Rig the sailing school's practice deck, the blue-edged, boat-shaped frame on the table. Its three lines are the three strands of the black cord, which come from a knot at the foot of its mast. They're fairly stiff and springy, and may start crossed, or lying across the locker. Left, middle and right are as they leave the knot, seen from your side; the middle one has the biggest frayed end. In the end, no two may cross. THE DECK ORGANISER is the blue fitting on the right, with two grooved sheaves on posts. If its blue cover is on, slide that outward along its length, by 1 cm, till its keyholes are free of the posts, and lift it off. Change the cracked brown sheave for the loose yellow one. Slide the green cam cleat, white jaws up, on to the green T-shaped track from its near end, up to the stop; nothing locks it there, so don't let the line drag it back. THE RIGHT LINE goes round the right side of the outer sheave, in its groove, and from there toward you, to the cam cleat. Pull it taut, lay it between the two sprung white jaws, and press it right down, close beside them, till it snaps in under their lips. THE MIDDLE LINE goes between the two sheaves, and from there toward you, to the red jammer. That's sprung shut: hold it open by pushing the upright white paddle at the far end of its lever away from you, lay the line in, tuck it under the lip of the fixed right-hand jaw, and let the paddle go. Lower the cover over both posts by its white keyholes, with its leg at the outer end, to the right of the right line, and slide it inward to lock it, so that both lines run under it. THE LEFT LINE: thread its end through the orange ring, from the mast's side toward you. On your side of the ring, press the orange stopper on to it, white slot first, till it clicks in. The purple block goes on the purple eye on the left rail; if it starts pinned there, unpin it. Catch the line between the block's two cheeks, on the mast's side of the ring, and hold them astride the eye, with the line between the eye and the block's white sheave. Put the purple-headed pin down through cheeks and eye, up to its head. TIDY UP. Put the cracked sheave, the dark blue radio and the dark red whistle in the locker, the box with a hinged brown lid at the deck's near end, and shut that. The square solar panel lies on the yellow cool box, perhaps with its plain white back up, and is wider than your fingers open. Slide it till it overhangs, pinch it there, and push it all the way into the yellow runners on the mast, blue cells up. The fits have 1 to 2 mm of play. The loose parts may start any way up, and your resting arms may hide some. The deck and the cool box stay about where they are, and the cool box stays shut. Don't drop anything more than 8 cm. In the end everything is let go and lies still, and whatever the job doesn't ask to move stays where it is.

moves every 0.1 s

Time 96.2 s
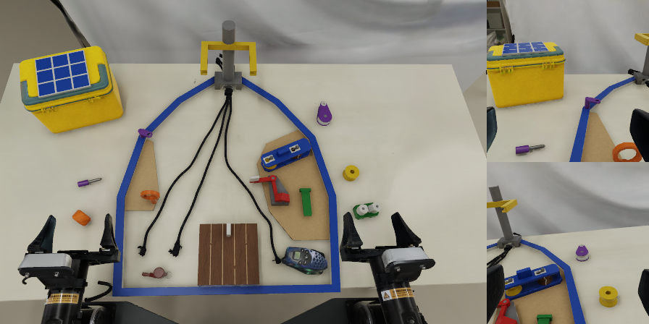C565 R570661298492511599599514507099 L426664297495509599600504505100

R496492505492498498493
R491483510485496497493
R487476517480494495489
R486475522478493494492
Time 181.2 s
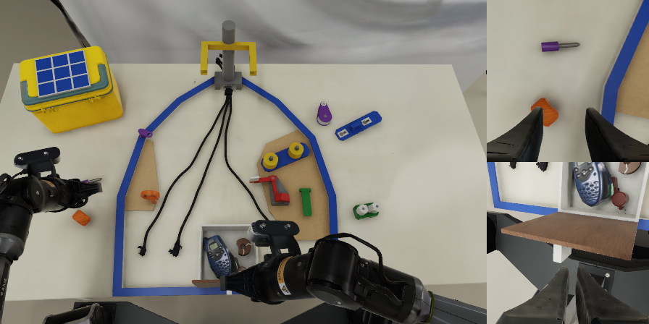C565 R507657264460591501591540505005 L413680313492593536598500522030

R499523493494501497495
R498521495496499497500
R497520496496498497500
R496518497497498497500
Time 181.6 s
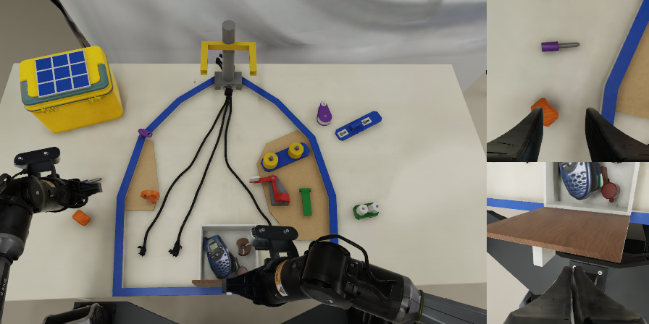C565 R509664263464593498593536503000 L413680313492593536598500522030

R496515498497498498500
R496513499497499498500
R496512498498499499500
R497512499498499498500
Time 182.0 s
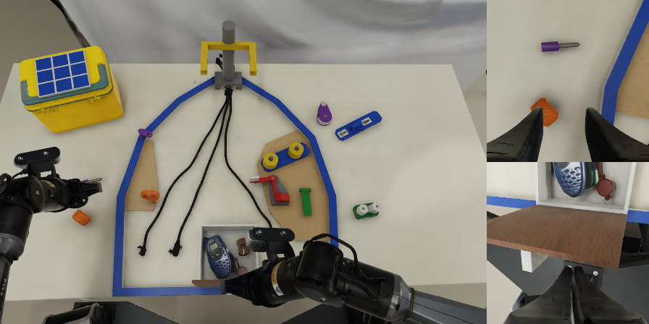C565 R509667263466594496594534503000 L413680313492593536598500522030

R497512499
R496510499
R496508499
R496505499
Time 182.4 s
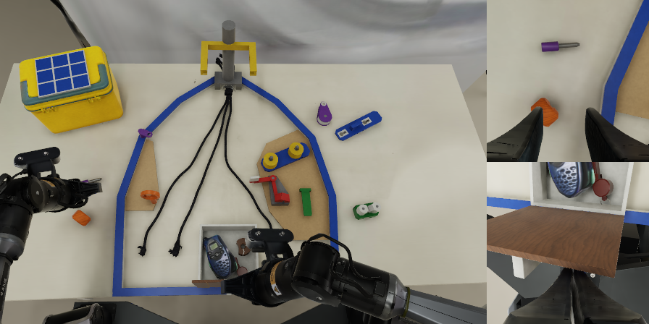C565 R509669263467594496594533503000 L413680313492593536598500522030

R496504499
R496504499
R496504499
R496503499
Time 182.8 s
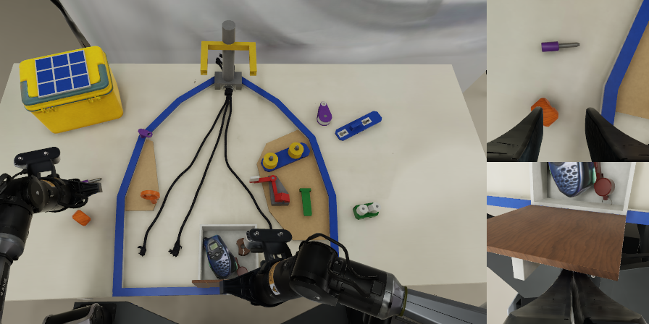C565 R509670263467594495594533503000 L413680313492593536598500522030

R498501499
hold
hold
hold
R500499506
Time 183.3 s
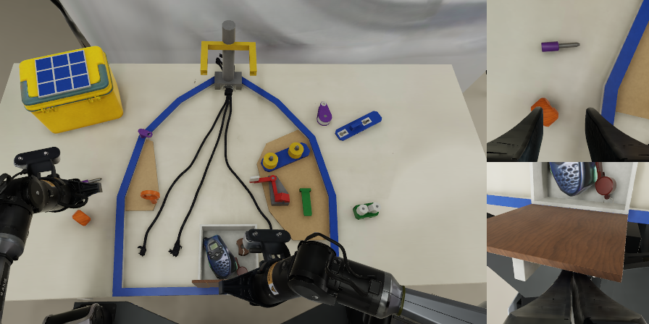C565 R508671262467594494594533503000 L413680313492593536598500522030

R500498512502501500500
R500498519504502499500
R499497524505502498500
R500498529507502496500
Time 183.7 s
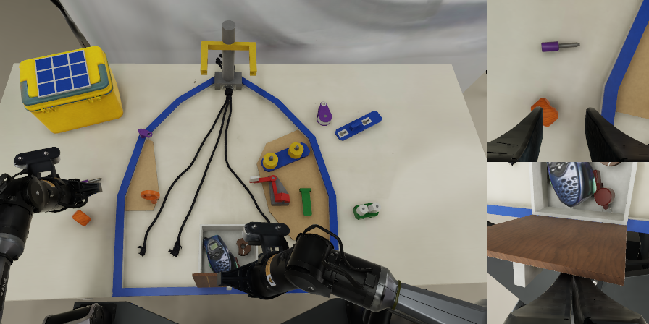C565 R508671267468595497595532502000 L413680313492593536598500522030

R501499533508502495500
R503502535509502493500
R503505536509502492500
R504508537509501491500
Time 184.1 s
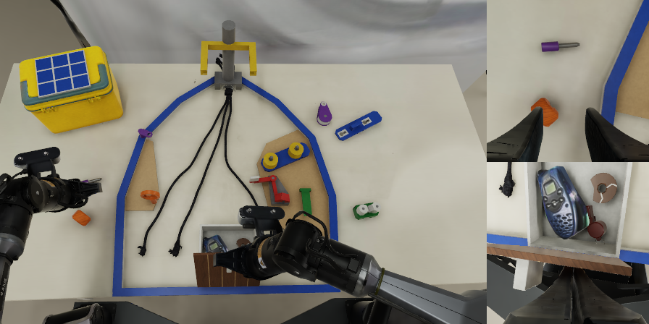C565 R507672275472596503596527502000 L413680313492593536598500522030

R504511537509502490500
R504514536509502490500
R503516536509502491500
R502518534509502492500
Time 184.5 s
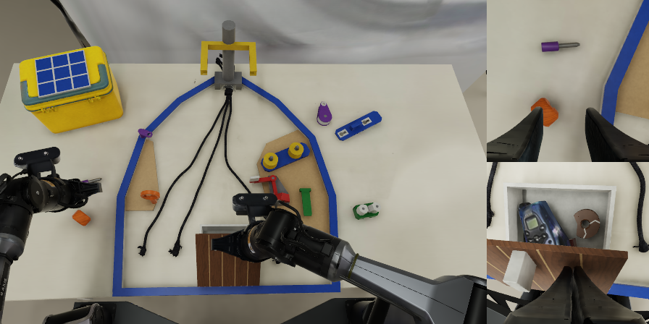C565 R508678285483598511599516504000 L413680313492593536598500522030

R501520533509502492500
R501522529507501493500
R501523527504501493500
R501523523500501494500
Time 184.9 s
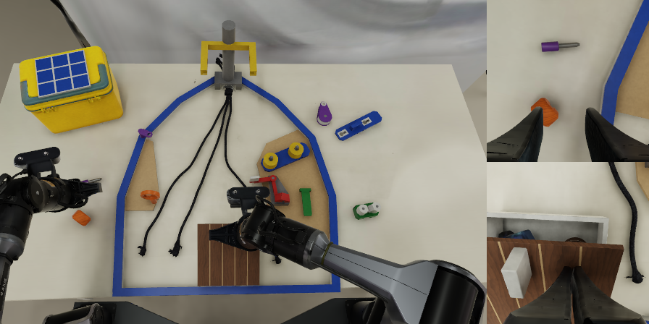C565 R508687293493598516600507503000 L413680313492593536598500522030

R501521519497501495500
R500513514497500497500
R499510510496500498500
R498509507496500499500
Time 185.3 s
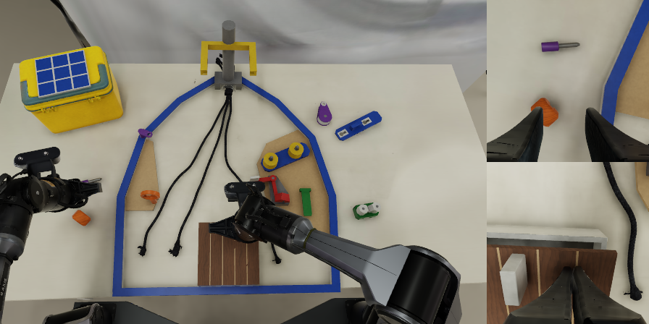C565 R508693297498599512600502503000 L413680313492593536598500522030

R499509506496500498500
R500507505497500498500
R500506504
R501505503498501499500
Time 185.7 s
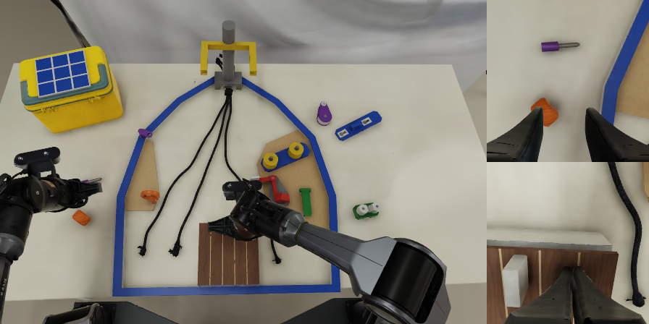C565 R508697298500600508600500504000 L413680313492593536598500522030

R500506503498501499500
R500506504497501499500
R500503504
R499500503
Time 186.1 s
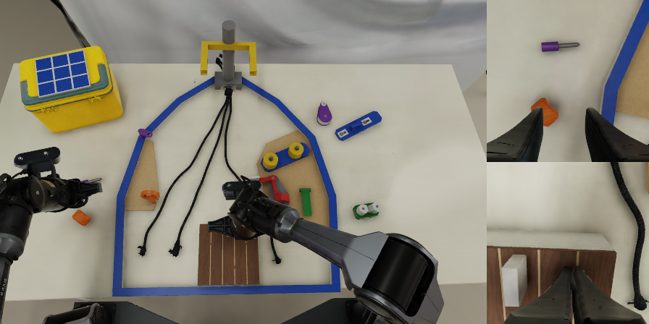C565 R508699298501600506600499504000 L413680313492593536598500522030

R500498503
R500498502
R501498502
R500498502
R501498502
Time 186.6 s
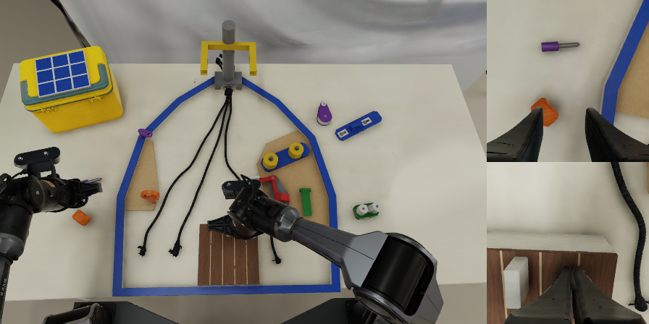C565 R508699299501600506600499503000 L413680313492593536598500522030

R500498501
hold
hold
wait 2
R514489511500499499515
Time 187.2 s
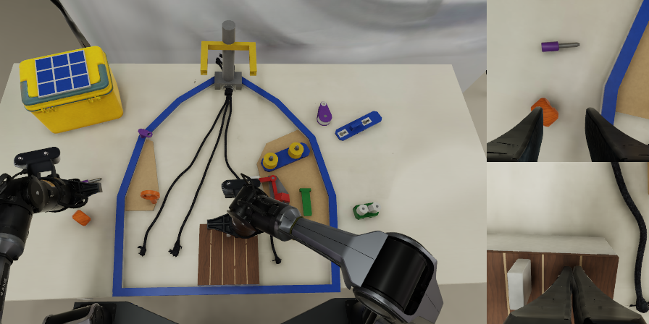C565 R508699300501600506600499503002 L413680313492593536598500522030

R528479522500498498515
R537480527500497498526
R539485526500497499516
R538491524499496500508
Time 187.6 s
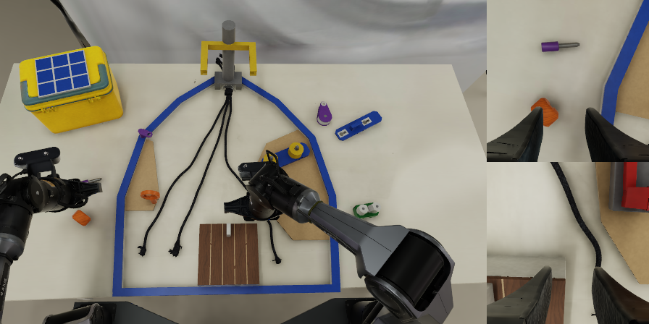C565 R518694309502600505600498504029 L413680313492593536598500522030

R529495516499497500500
R531497512499497499515
R534498511499497499515
R540498513499497499508
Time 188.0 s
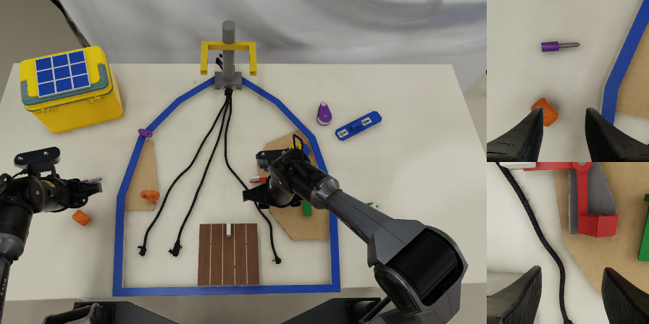C565 R529693315502600505600497506044 L413680313492593536598500522030

R531499509499497499500
R532499507499497500515
R535499506499496500515
R542499508498497500508
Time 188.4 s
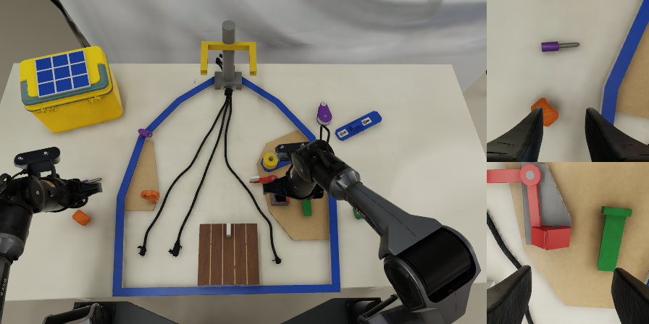C565 R540693319503600503600497508059 L413680313492593536598500522030

R532499506499497500500
R532499503499497500515
R535500500499496500515
R542500501499496500508
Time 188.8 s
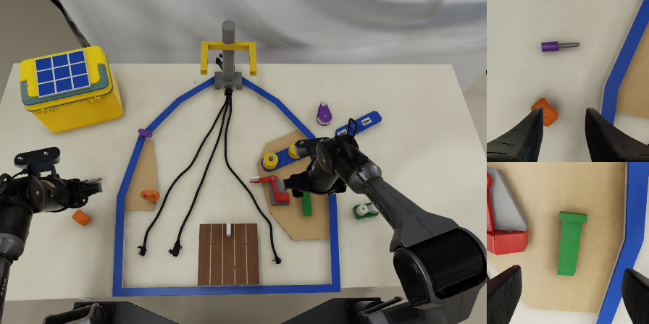C565 R552693322503600501599497511074 L413680313492593536598500522030

R532500500
R532500498500497501516
R535500496500497501516
R542501496499497501508
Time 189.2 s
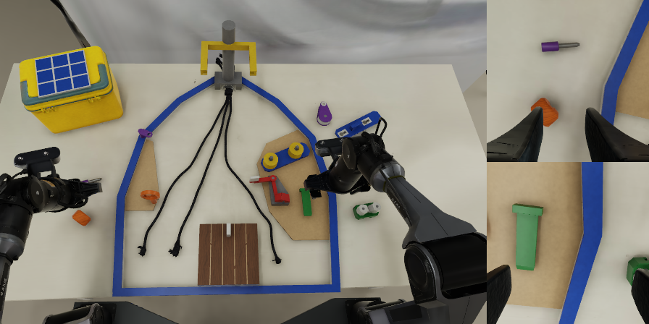C565 R564693322502600499599498513089 L413680313492593536598500522030

R532500496500497501500
R531501494500497501500
R533502491500496501500
R536502490500496501500
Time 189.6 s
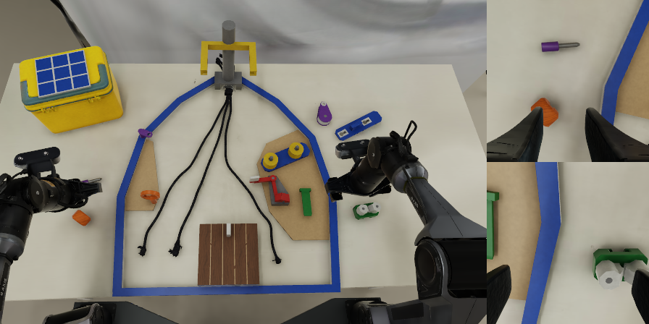C565 R576694320501600497599499515089 L413680313492593536598500522030

R530502492501497501500
R524504493502497501500
R518507494502498501500
R515508495502498501500
